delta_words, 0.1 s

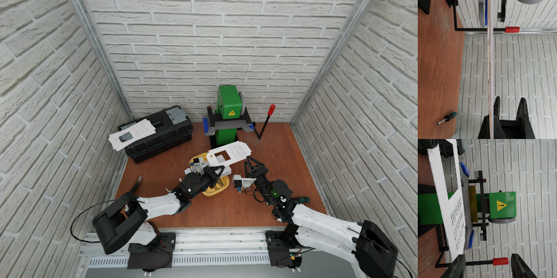R 191 650 387, -42 -4 91, 5 -100 -2, 45. L 80 688 370, 77 6 64, 4 -100 4, 2. Camera 900, 2 79 62, 100 -3 0

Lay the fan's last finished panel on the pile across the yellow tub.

R right 1 down 18 away 1 tipnear 1 tipright 3 open 1 L right 2 up 18 tipaway 2 tipright 2 close 2
